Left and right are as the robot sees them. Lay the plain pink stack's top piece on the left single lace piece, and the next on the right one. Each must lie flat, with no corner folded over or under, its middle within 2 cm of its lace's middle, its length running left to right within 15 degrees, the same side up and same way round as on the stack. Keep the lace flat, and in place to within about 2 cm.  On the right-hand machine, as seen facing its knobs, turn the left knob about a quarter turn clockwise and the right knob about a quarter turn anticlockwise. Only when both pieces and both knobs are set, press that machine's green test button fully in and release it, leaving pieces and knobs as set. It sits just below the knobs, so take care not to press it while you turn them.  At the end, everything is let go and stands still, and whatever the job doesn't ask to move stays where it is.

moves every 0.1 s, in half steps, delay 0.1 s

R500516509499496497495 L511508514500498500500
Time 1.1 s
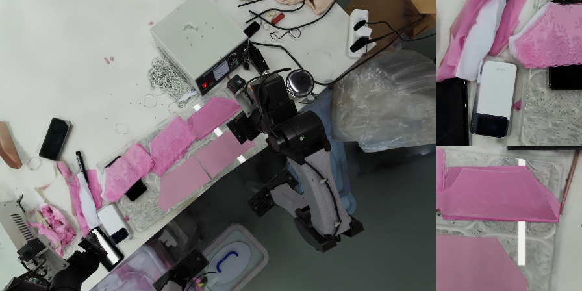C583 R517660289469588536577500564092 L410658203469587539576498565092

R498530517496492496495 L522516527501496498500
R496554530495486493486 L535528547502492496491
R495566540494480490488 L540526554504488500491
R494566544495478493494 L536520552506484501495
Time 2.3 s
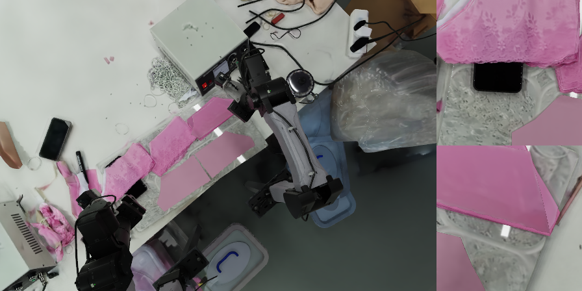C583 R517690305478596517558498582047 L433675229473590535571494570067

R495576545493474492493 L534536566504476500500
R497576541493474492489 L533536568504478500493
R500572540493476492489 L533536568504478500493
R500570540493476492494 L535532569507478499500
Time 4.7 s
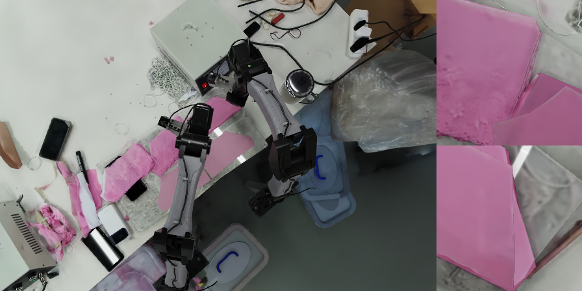C583 R515712318484599506538500593025 L475707287475591533544481588027

R500502496 L501516498490494506500
L502520496490494506500
L504520497490494506500
L504520496490494506500
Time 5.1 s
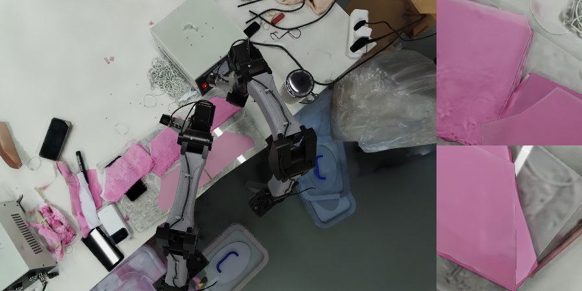C583 R516712318485599506538501593025 L476708289475591533543480588027

L499516493490496506500
L496514487489496508500
L492512485489496508500
L494512486491498509500
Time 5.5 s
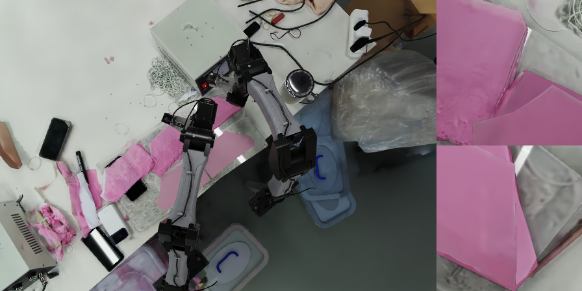C583 R516712317485599506538501593025 L477709290475591532542480589027

L494512486492498507500
L494514486490498506500
L494514486490498506500
L494510490493498505500
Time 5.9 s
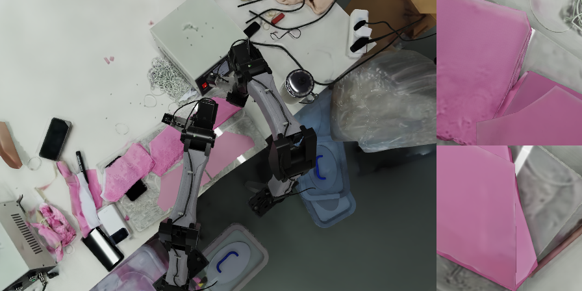C583 R516712317485599506538501593025 L477710289473591530542483589027

L496504494
L499496497
L502494501
L501494503
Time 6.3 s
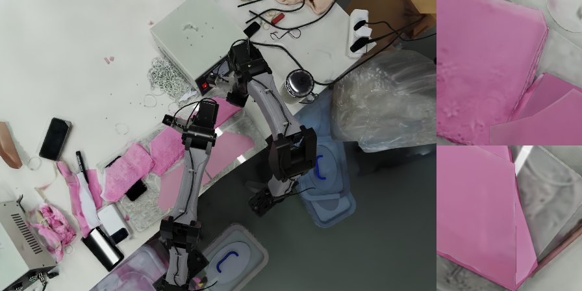C583 R516712317485599506538501593025 L476711288471592527541486590027

L501494503
L501494503
hold
hold
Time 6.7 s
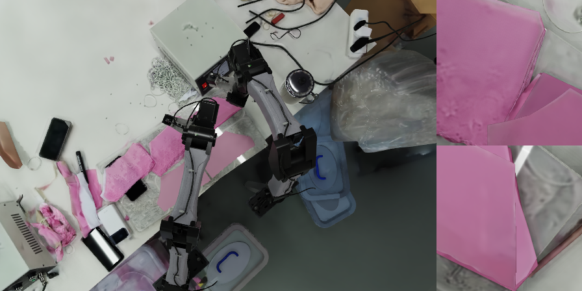C583 R516712317485599506538501593025 L476711288471592528541486590027

hold
R503516499 L501514498496500500500
R505532498 L503526495490500502500
R506548501 L506548492483500503495
R504552511505500503500 L506566488479502503495
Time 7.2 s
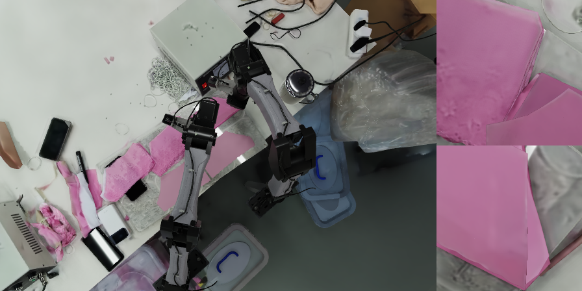C583 R516715315486599502538504593025 L477711289471592527541486590025

R500538522512500504500 L505560485480502503500
R497532528513500505500 L501552485486500502500
R496528530513500505500 L500540491493500501500
R496528530512500504500 L501538494
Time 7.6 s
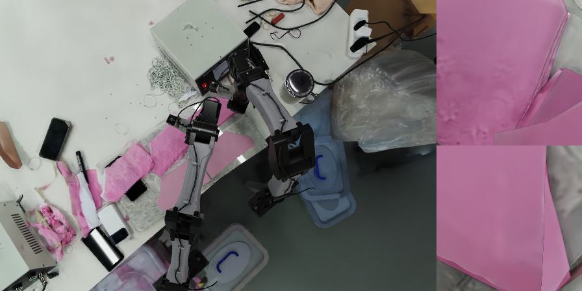C583 R517722313486599501538504592025 L477719287470593520542494591022

R497520528510500503500 L502538496
R498518526510500503500 L503528504
R499516524509500505500 L504522509
R500516522509500505500 L503522508
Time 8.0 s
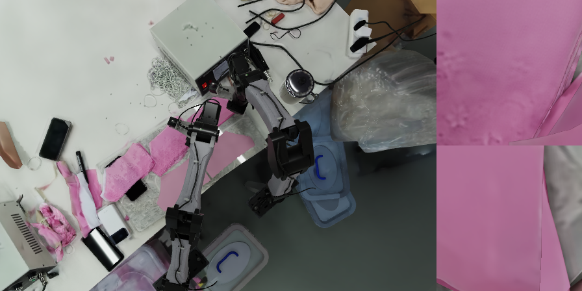C583 R517726314486599502538504593025 L477725286469594517542498591022

R500518522507500504500 L503520508
R498518521507500504500 L504520506
R498516521507500504500 L504518506
R499512520509500505500 L504512506
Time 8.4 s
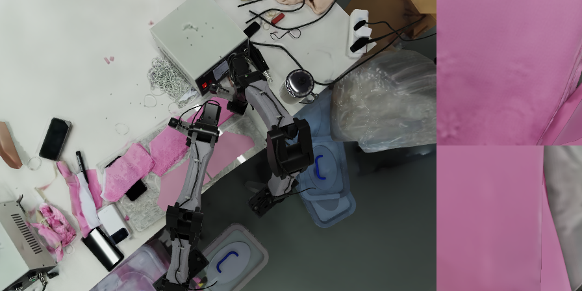C583 R517728314486599502538504592025 L477728286469594516542498591022

R496506521509500505500 L503504508506500496500
R496502521507500504500 L503500508506500496500
R497500519507500504500 L502500505
R497500519507500504500 L503500504
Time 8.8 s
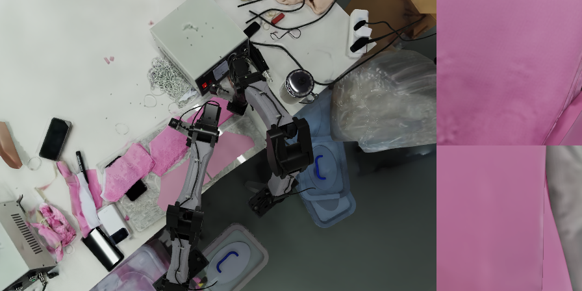C583 R517729314486599502538503592025 L477729286469594516542498591022

R499500520507500504500 L503500504
R498500517505500503500 L503500504
R497500514505500503500 L503500504
R497500510 L503500504
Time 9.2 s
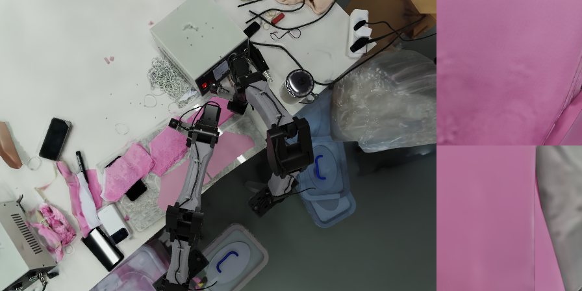C583 R517729315485599503538502592025 L477729286469593517542497591022

R496500507 L503500504
hold
hold
hold
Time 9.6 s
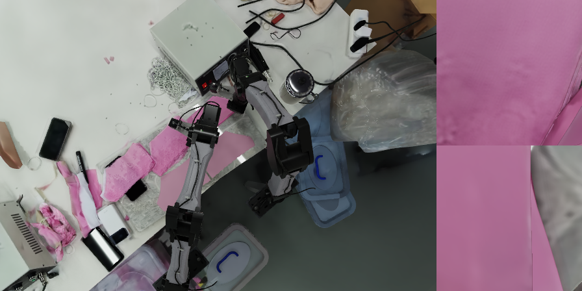C583 R517729316485599505538501593025 L477729286469593518542496591022

hold
hold
hold
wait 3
R499500497500500500475 L501500498498500499478
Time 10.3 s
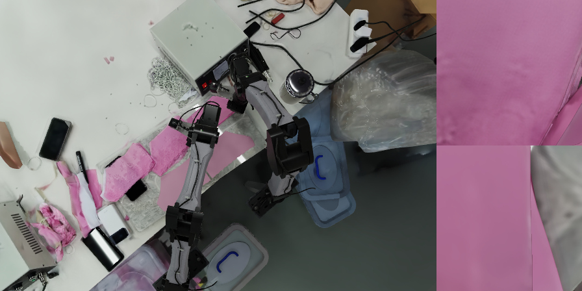C583 R517729316485599505538501593025 L477729286469593519542496591022

R499498497500500500475 L501500498498500499478
R500500496498500499492 L501500498498500499492
R499500493498500499492 L500500500499500502491
R499500493498500499492 L499500502499500502491
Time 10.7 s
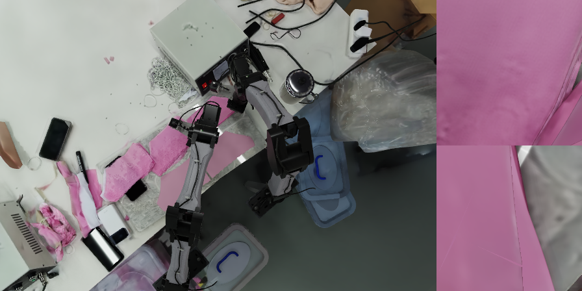C583 R517729318484599507538500592009 L478729287470594519542495591009

R501484494 L499486502
R501470494 L497472501
R501454494 L496464498
R500440496 L493468487494500504491
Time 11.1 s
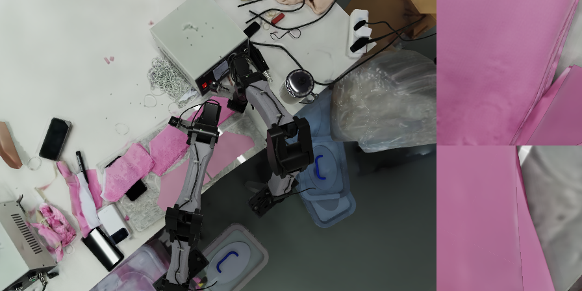C583 R517729317485599506538500592009 L478725289472593522542491590009

R500444500 L491484482491500504491
R501454498 L492500480488500505491
R500464496 L492508480488500505491
R499466497 L492508485490500506491
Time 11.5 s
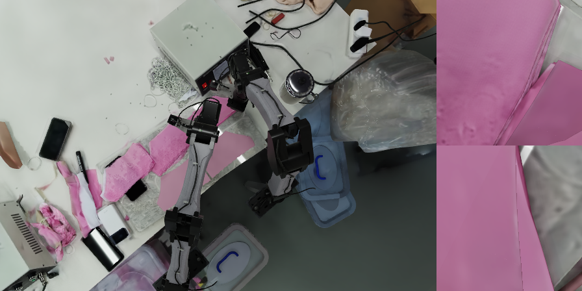C583 R517726317485599504538502592009 L479720289472593523542490590009

R499464502 L492514485490500506491
R499464502 L491514487490500506491
R498466504505500503492 L490514488493500505491
R497470505505500503492 L493510492496500504491
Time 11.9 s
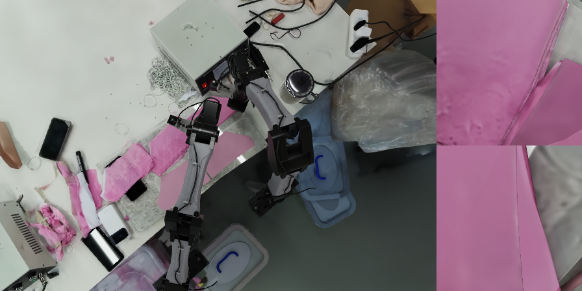C583 R517724316485599504538502592009 L478721287472594520542493591009

R498480504 L494504495
R499492502 L494504495
L494504495
L493502496
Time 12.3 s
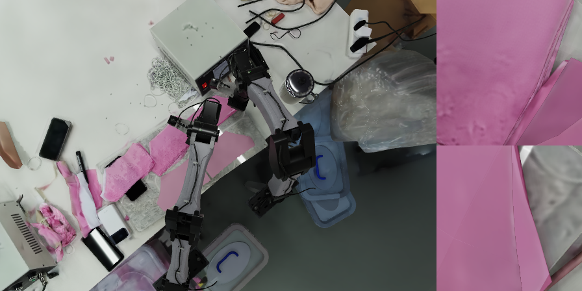C583 R517721317484599505538501593009 L478721287472594519542494591009

L496498500
L497496501
L499496502
L499496502
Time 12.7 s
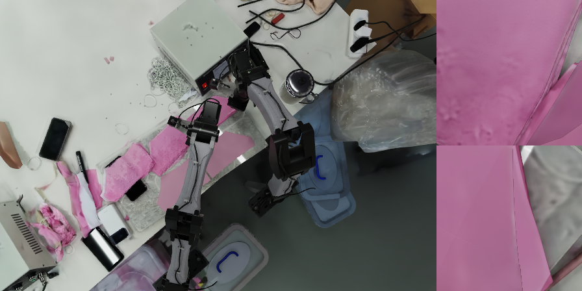C583 R517721317484599505538501593009 L478722286470594518542496591009

L501494503
L503494504
L501494503
L500492504
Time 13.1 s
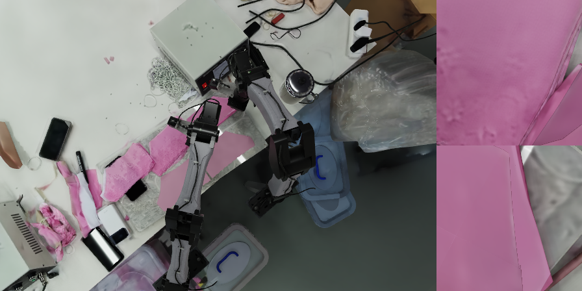C583 R517721317484599505538501593009 L477723286470594518542496591009

L502492505
L503492504
R499492484 L502482487
R497482467 L499470470
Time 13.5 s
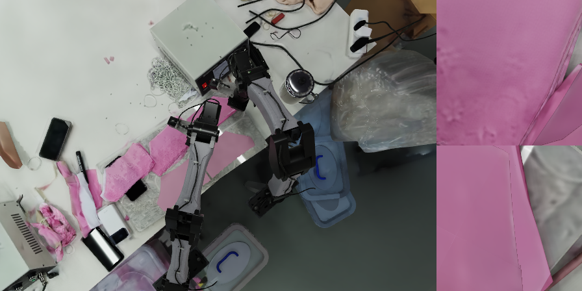C583 R517721317484599505538501593009 L477723286470594517542497591009

R494468441 L494452450
R494458428 L490432436
R497466440503502495492 L492436449507500499491
R485480441501506494492 L477450453507500499491
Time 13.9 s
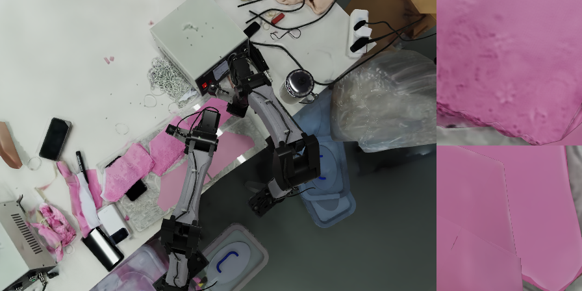C583 R515716309482598505536502593009 L476719277469594516542498591009

R473498437499508493492 L462472452
R468506430497508492492 L455484446
R461506431499508493492 L445480454506502496491
R457504438501510494492 L436476463511502496491
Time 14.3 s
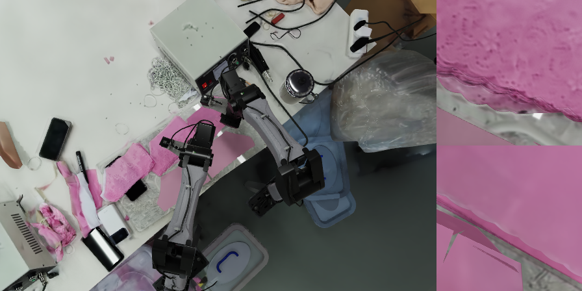C583 R508713299482598505535502594009 L471716266469594514542501591009

R455508439501512494492 L436480463511504496491
R451510442501512494492 L437484461511506496491
R452510444504514493492 L441486461511506496491
R451508446505514494492 L441488461509508496491
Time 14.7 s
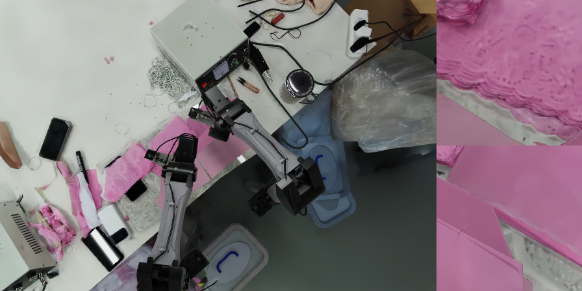C583 R499713287482598502534504594009 L460715256468594514541500591009

R453508447507514495492 L442486464510508494491
R452508449506514496492 L441488461510508494491
R450508452508514497492 L444490460510508494491
R449510454508514497492 L445492459510508494491
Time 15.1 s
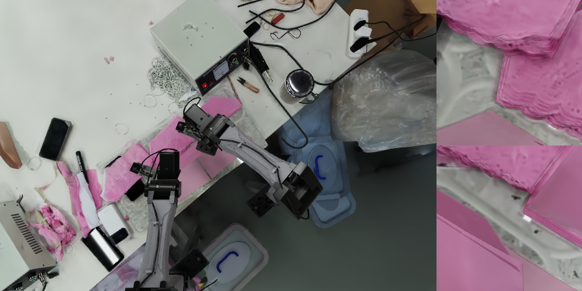C583 R489713275484599500535505594009 L449715246468594515541500591009

R447512453511514496492 L445494459507508495491
R454512463511514496492 L453496465507508495491
R467522468511514496492 L469504464507508495491
R479530471509516496492 L482512464509510496491
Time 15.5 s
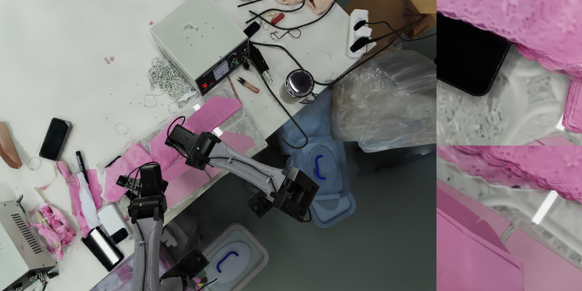C583 R481713264484599501535505593009 L439715236469594515542500591009

R493542470509514496492 L498520463509508496491
R510554467507512495492 L507522468511506496491
R518556469509510496492 L514524473511504496491
R516544477512510499492 L514524478511504496491
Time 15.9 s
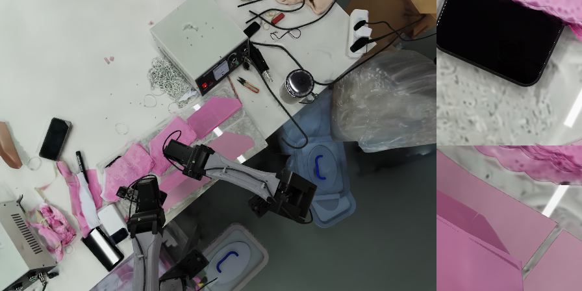C583 R480720255486599499538506592009 L439720226470594516544499590009

R509526491514508503492 L512518486508504497491
R511528496513508500492 L513518487506502496491
R513530500514508498492 L514516489504502497491
R513528500513508497492 L513514491505502498491
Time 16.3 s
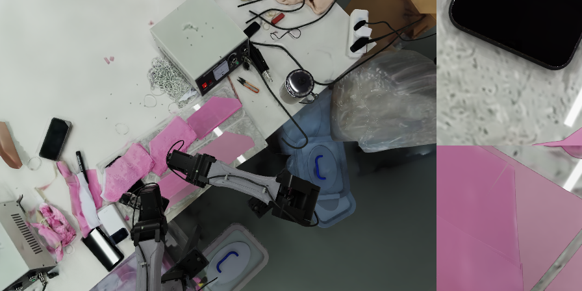C583 R481722251485599500538506592009 L440723222470594516544499590009

R513522502514506498492 L513508497508502497491
R510514507513506500492 L508502502508500497491
R509514509513506500492 L507502504508500497491
R512516508513506500492 L509506505508500497491
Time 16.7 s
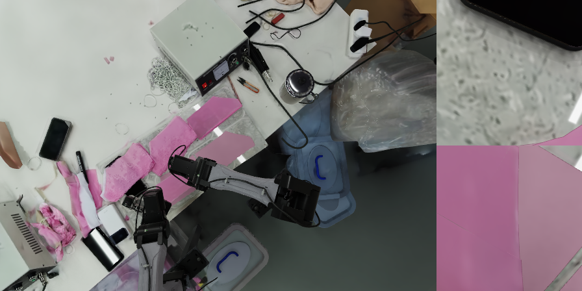C583 R482725248485599500539506592009 L441725220470594516545499589009

R512520506513506497492 L512510499508500497491
R512520506513504497492 L511508501508498497491
R510514512514504498492 L508502506508498497491
R509512513513504500492 L506498510508498497491
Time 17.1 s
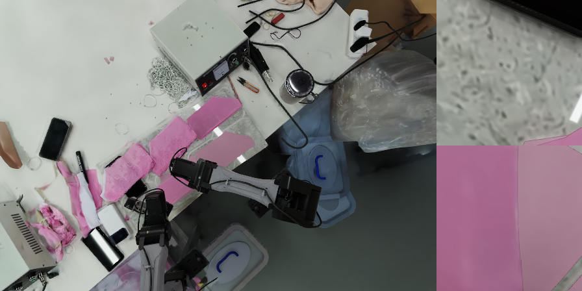C583 R483726247485599500539506592009 L442727218470594516545499589009

R508508515513504500492 L504496511507498499491
R505508516512504499492 L504496509507498499491
R505506516512504499492 L504498509507498499491
R505508516512504499492 L503498508505498498491
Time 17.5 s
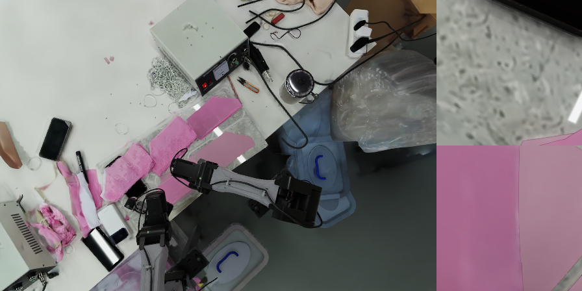C583 R483727247485599501539505592009 L442727218470594517545498589009

R505506512510504498492 L503496508
R504504509507504499492 L502496505
R503502508505502498492 L501498503
R504502504
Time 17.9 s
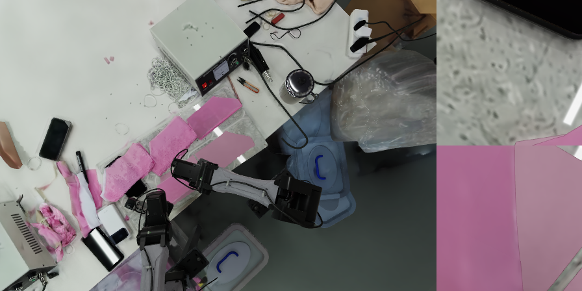C583 R484727248485599505541502591009 L442727219470594519544496590009

R505500503
R504500500
hold
hold
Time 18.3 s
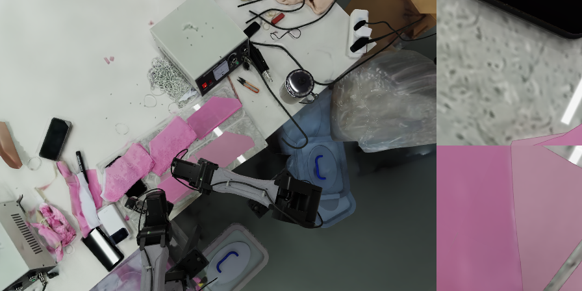C583 R484727249485599506541500591009 L443727220471594519544495589009

R502500501500500500515 L500500500500502500514
R500500500500500500515 L500500500500502500514
R500500500500500500512 L500500500500502500512
R497500496
R498500495
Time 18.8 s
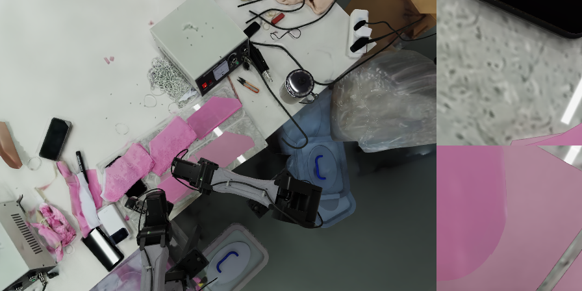C583 R484728249486599508541499591022 L443727220471594519544495589022

R498500495
R498480495 L502480501
R498460495 L502462501
R497434496 L501436503
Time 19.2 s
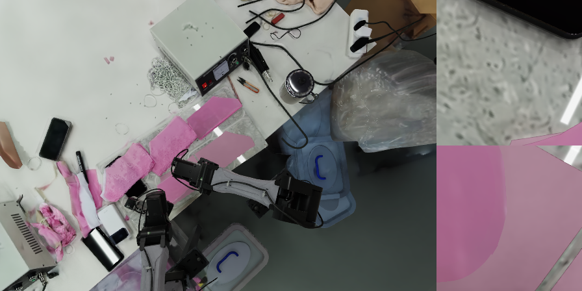C583 R485727249486599508541499591022 L443726219471594520544495589023

R494414499 L502416505
R508424524497506501500 L514428525497506501500
R530444547496512498500 L528448541495512502500
R538470544494510495500 L529476535493512501500
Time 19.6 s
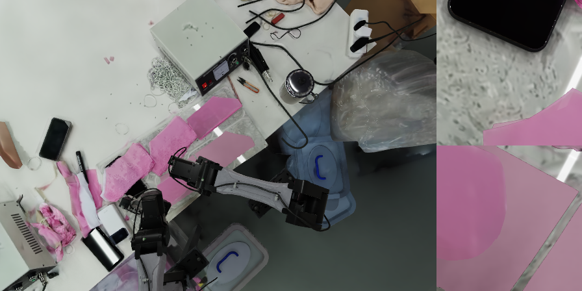C583 R483716251483598509543499590022 L443714224471592524546491588023

R539482551494510495500 L531496545490512502500
R534482557496506498500 L529502553491510504500
R534482571496510503500 L537500573493514505500
R534480575498510504500 L538498580497514505500
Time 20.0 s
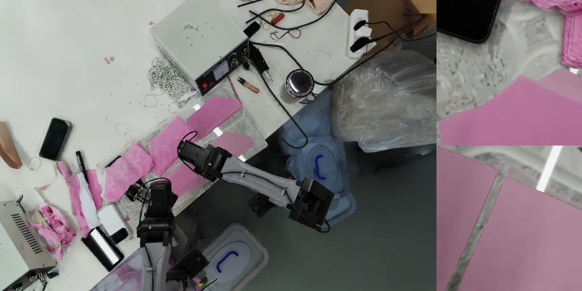C583 R491715261488599510552498585022 L450712231473593524554494584023

R532480574497508505500 L537496582499514506500
R530480573497506505500 L535496581499514506500
R529480575496506504500 L536498583499514506500
R527484574496506504500 L537498582496516507500
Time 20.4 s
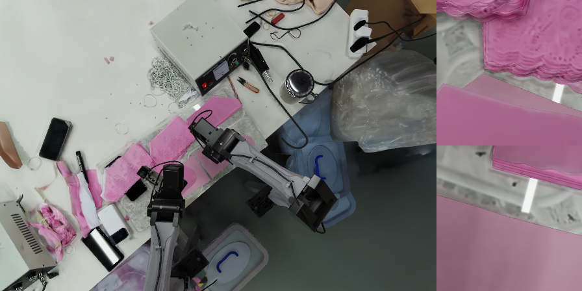C583 R499714275488599512562497579022 L457711245474593528561494579023

R527490574495508502500 L536502579496516507500
R530500573493508501500 L537504577495518509500
R532502574491508500500 L538506575494518508500
R532502574493508501500 L538506575493518510500
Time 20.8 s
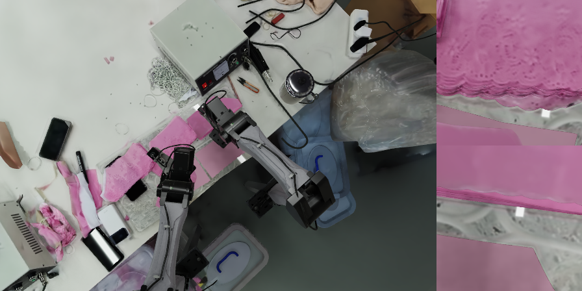C583 R505711288489598515569497572022 L464710258476592531568493573023

R531500576492508503500 L538508575493520510500
R531500576492508503500 L537510573493520510500
R532502579492508503500 L537512573493520510500
R528502573492508503500 L535514569493518510500
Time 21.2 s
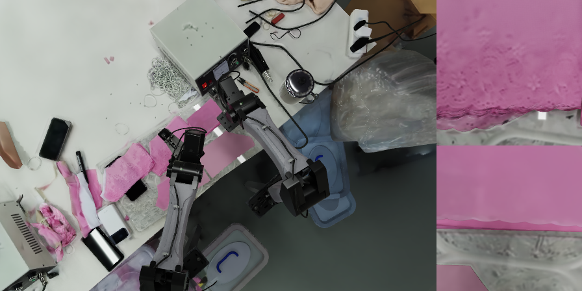C583 R512711301490598516576497565022 L471708272477591535575494566023

R525504562492506503500 L529516557491516509500
R519506550492504503500 L524520546491514509500
R515508541491502504500 L519520534489512508500
R511508535491502504500 L516524526489510508500
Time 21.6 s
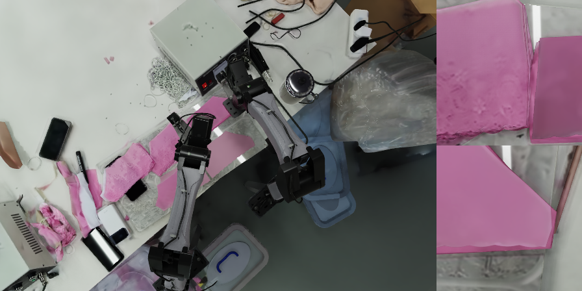C583 R518710311492598517580496560022 L476707282478590537580494560023

R504510522491500504500 L510524516489508508500
R502510519491498504505 L508526511490506506500
R501510516492498503505 L507526513492506507500
R503510521492498503500 L508526515493506505500
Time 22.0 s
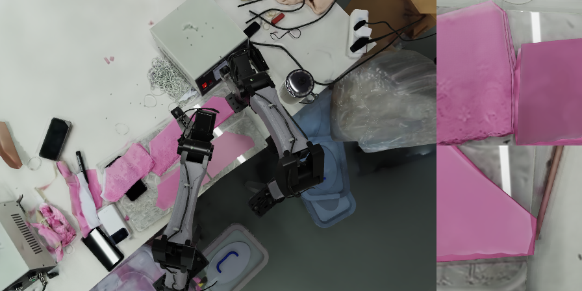C583 R519709314492598517582497558025 L478706285479591536582496558023

R504510522492500503500 L511526519493506505500
R507510521492500503500 L512528517493506505500
R507512521492500503500 L512526517493506505500
R504512515492498503500 L508528511493504505500
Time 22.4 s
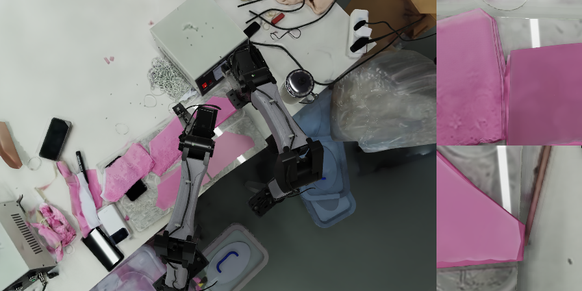C583 R521709317492598517583497556026 L479706288479590537583496556023

R501512512491498504500 L505528507493504505500
R498512508492496503500 L503530504493502505500
R496512507493496505500 L503528504493502505500
R496512507494496504500 L503528504493502505500
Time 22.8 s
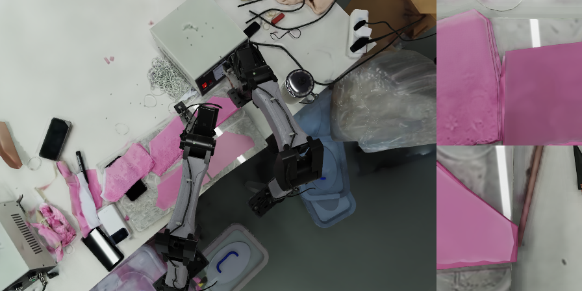C583 R521709318493598517583497556026 L480706288479591537583497555023

R495514506494496504500 L503528504493502505500
R496512504494498504500 L502526501494502504500
R497506501 L500516500
hold
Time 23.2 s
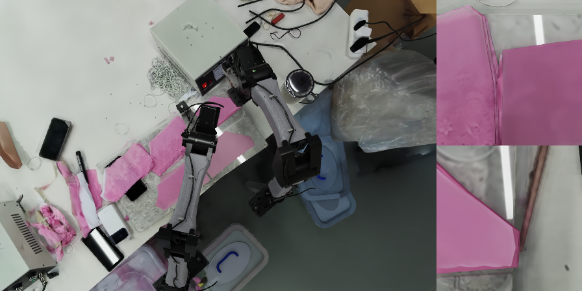C583 R521711319491599514582499557026 L480710289478591535584500554023

hold
hold
hold
hold
